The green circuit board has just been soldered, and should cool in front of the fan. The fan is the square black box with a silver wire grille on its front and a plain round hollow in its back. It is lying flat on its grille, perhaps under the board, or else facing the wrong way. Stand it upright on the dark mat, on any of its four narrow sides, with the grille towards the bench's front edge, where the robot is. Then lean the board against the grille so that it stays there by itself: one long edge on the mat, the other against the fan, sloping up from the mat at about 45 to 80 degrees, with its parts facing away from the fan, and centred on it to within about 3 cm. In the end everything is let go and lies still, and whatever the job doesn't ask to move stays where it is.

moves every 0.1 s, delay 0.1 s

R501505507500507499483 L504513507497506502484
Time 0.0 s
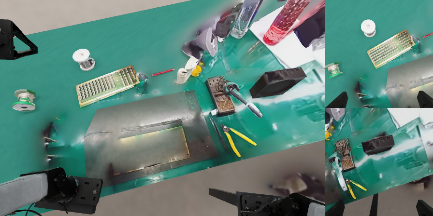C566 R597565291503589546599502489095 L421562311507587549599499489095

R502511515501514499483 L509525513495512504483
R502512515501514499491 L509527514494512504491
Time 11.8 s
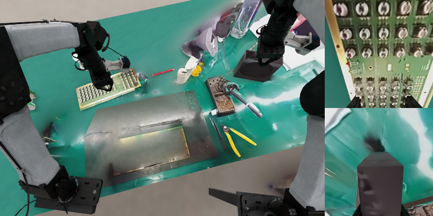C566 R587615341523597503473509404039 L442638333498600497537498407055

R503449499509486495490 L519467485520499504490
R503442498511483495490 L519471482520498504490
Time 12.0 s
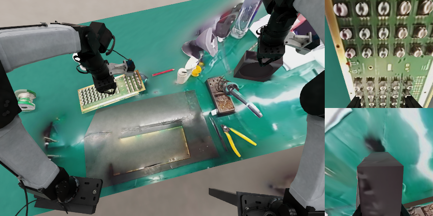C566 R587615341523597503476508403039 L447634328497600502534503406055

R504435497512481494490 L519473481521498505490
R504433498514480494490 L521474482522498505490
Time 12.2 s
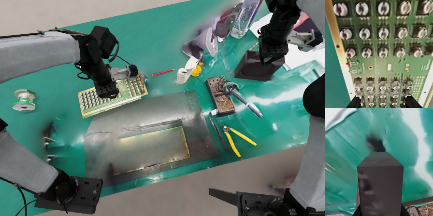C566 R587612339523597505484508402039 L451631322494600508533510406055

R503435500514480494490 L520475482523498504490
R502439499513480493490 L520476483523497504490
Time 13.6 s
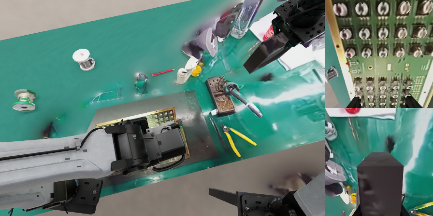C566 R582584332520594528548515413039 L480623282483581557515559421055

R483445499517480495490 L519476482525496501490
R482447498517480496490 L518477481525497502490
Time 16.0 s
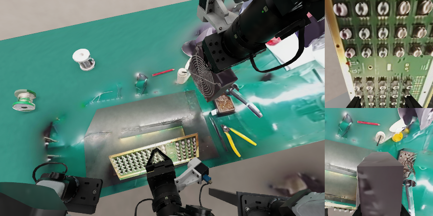C566 R529577308483593532589501545039 L494620262477556579511583445055

R455491503512470504490 L501486508506503500490
R454494503511470504490 L501486508506503500490
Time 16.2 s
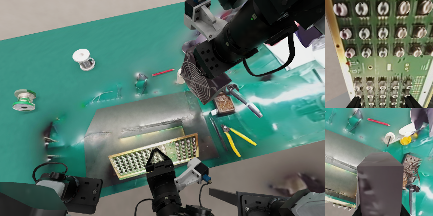C566 R524579306481594530582499557039 L494620262477556579511583445055

R454496503510470504490 L501486508506503500490
R454497502509470504490 L501486508506503500490
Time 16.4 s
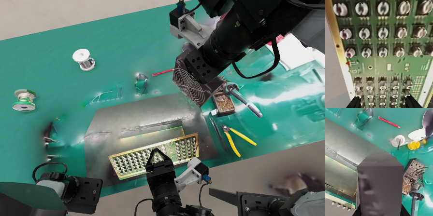C566 R519582305479594526573498568039 L494620262477556580511583445055

R455497501509470505490 L501486508506502500490
R455497501509470505490 L501487507505502500490
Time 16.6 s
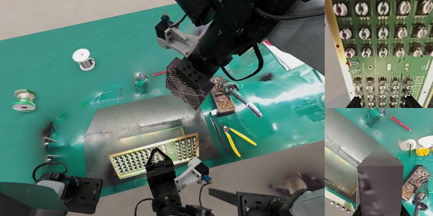C566 R515586304478595521563497578039 L495619262477555580511584446055

R454494501509469506490 L500489505503501500490
R454494501509469507490 L501491504
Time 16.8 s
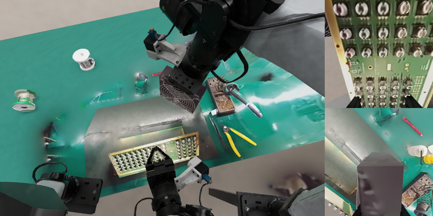C566 R510590302478596516552497586039 L495618263477553581510584447055

R454494501508469507490 L501492503
R455495500508469508490 L501492503
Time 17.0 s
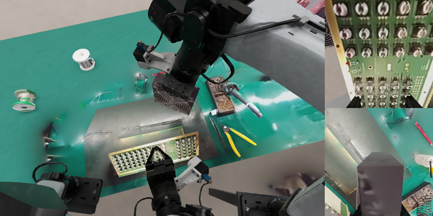C566 R506594302478597512539498592039 L494618263477553582509585448055

R456496499507469507490 L501492503
R458498498506469507490 L501492503
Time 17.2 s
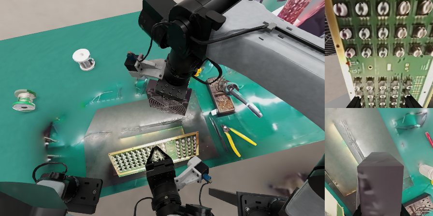C566 R501598301478597508526498597039 L494618263477553582509585448055

R458499498505469507490 L501492503
R462501496503469506490 L501492503
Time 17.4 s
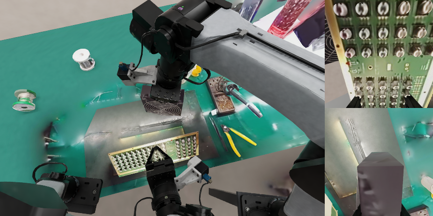C566 R497602301479598504512498599039 L494618263477553582509585448055

R464502494502469505490 L501493502
R471499494501473505490 L501494502
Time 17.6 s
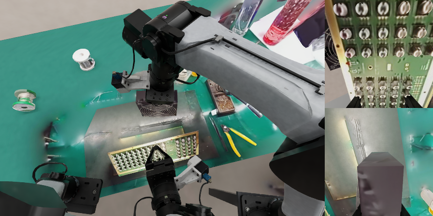C566 R492607300480598500498499600039 L494617263477553582509585448055

R476497493501477505490 L501497501
R482493493501484506490 L501498500
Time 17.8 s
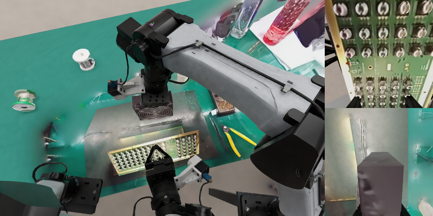C566 R489611300481598497486501599039 L494616264478552582510585449055

R486491494501490506490
R487490495501494507490
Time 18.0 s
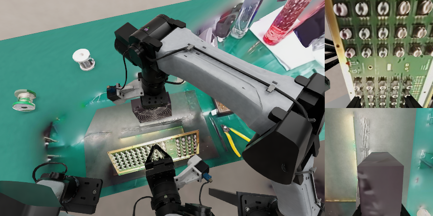C566 R488613300483598495479502598039 L494616264478552582510585449055

R488493495501496506490
R489496495500497506490
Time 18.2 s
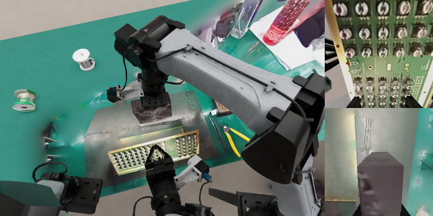C566 R488614300483598494478502598039 L494616264478552582509585449055

R489496495500497506490
R489497496500497506490
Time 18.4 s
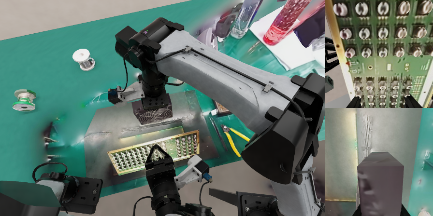C566 R489615299484599494478503597039 L495616264478552582510585449055

R489500495500497505490
R490503495500497504490
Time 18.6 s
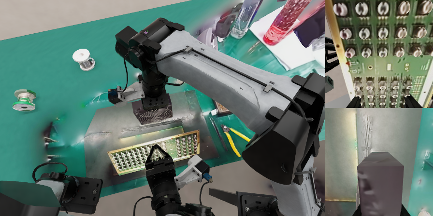C566 R489615299484599494478503597039 L495616264478552582510585449055

R490505495499497504490
R490506495499497504490
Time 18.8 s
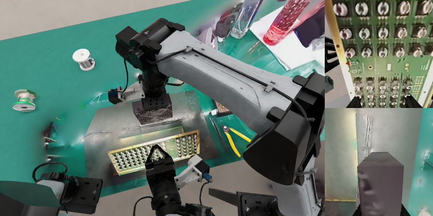C566 R489615299484598494478502597039 L495616264478552582510585449055

R490505495499497504490
R490505495499497504490
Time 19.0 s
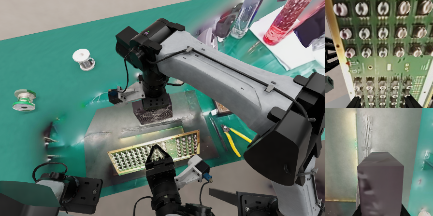C566 R489615299484598494478502597039 L495616264478552582510585449055

R490505495499497503490
R490505495499497503490
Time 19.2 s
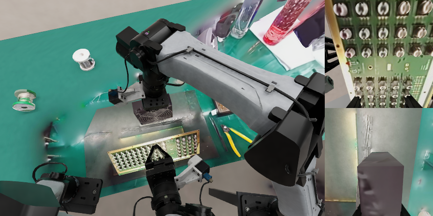C566 R489615299484598494478502597039 L495616264478552582510585449055

R490505495499497503490
R490505495499497503490
R490505495499497503490
R490505495499497503490
R495503498500499502540
R500500500500500500540
R500498500500500500534
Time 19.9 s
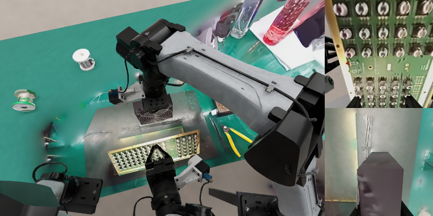C566 R489615299484598494478502597060 L495616264478552582510585449055

R499494500
R502479500
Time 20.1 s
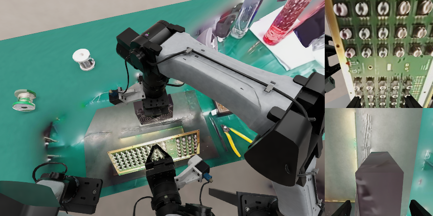C566 R489615299484599494478502597077 L495616264478552582510585449055

R504465501
R506460501
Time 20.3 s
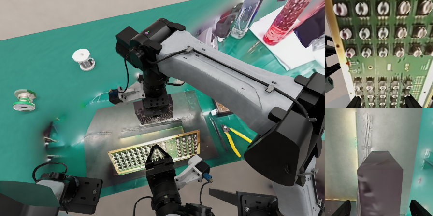C566 R489613299484599495478502597078 L495616264478552582510585449055

R521469504499499502500 L500503510502501500490
R536483505497499501500 L501505519503501500490
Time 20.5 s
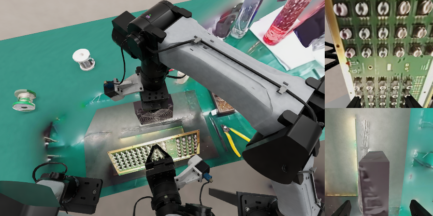C566 R489606301481598497478499598078 L495616264478552583510585449055

R545489507496499502500 L501508527504501501490
R533480505499498506500 L500509524504501501490
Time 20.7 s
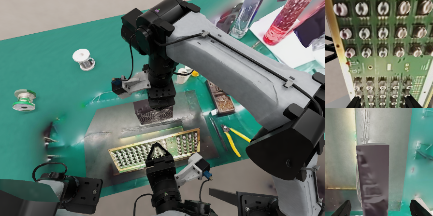C566 R496608303485599494479503598078 L495616267478551583510586450055

R527471505501497510500 L502510524504502501490
R526471506502496511500 L503511524504502501490
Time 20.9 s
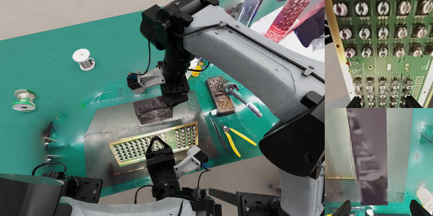C566 R504607305485599492481505598078 L494617271477549584510587452055

R530475507502496511500 L503512528505502501490
R524479507502496510500 L502511524504502501490
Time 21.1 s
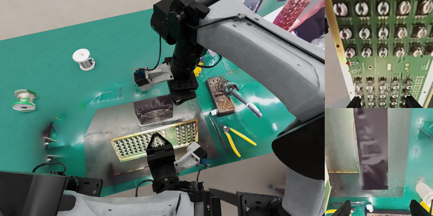C566 R508605306483598491480505598078 L494617274477547585509588453055

R511481504503496509500 L503514529505503501490
R497482500503496508500 L505516535507503501490
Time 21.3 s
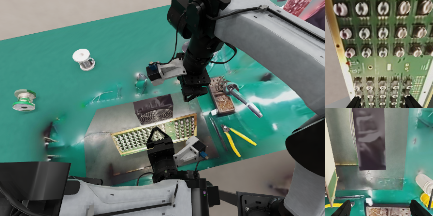C566 R515604308481598491481505598078 L494618278477546586509589455055

R491484495502496507500 L505514529506502500490
R491484495502496506500 L505514519503502499490
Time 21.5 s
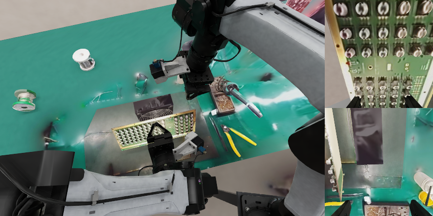C566 R516604309480598491480505598078 L494620283476543587508590457055

R491484495503497506500 L506517508
R492484495503497506500 L504521503499502500490
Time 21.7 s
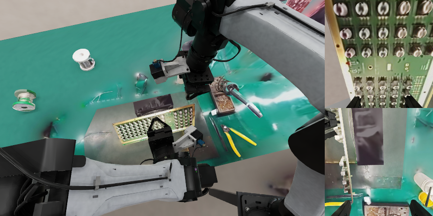C566 R515604309480598491480505598078 L494621286476542587508591458055

R492484495502498506500 L503522502
R492484495502498506500 L502524501498501500490
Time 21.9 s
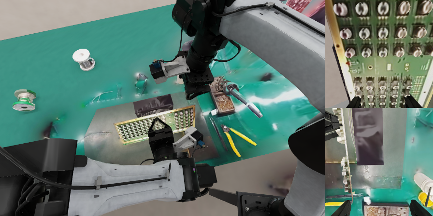C566 R515604309480598491480505598078 L495622286478543588509590458055

R492484495502498506500 L500527501497501501490
R492484495503498506500 L499525501497500502490
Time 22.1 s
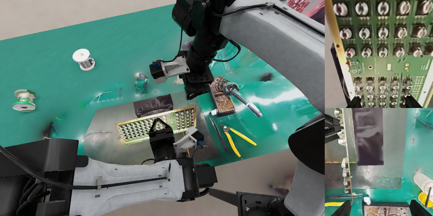C566 R515604309479597491480505598078 L495623286479543588509590458055

R492484495503498505500 L499522501497500501490
R493486496503498505500 L499519501497499501536
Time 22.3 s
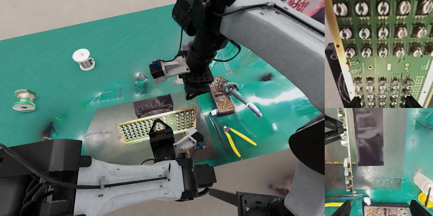C566 R515603309479597491479504598078 L495624286479543588508590458055

R494488497502498504500 L498518501497499501536
R495490497502498504500 L498517500497499501529
